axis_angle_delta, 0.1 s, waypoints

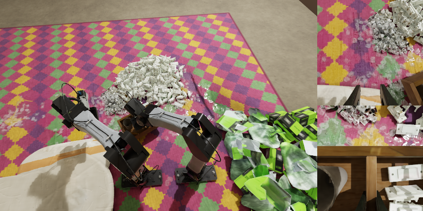R 273 129 95, 40 21 -89, 47 -88 0, 12. L 278 355 199, 60 8 -80, 14 -99 0, 30. Camera -151 40 884, 55 -2 -84, -7 -100 -3

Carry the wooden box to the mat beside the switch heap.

right position: 0.0 -0.1 -0.1; rotation: -0.59 0.42 -0.69 0.4; gripper: 0.0
left position: 0.0 -0.1 0.0; rotation: 0.89 -0.36 0.30 0.2; gripper: 3.1
